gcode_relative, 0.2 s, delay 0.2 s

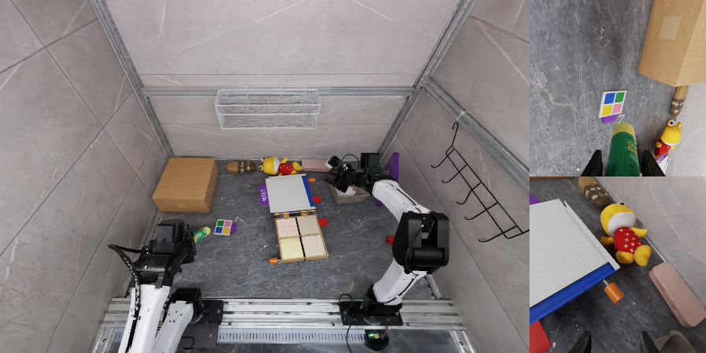R 470 -209 194, 57 62 -55, 81 -53 24, 36. L 187 320 192, 62 10 -78, 77 14 63, 29. Camera -122 54 892, 65 1 -76, 1 -100 0

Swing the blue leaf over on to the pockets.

T1 G91 G1 X12.3 Y8.0 Z-8.0 A-9.0 B-1.7 C8.6 S36.4
T2 G91 G1 X-14.5 Y39.2 Z-9.3 A-0.1 B10.7 C11.8 S0.0
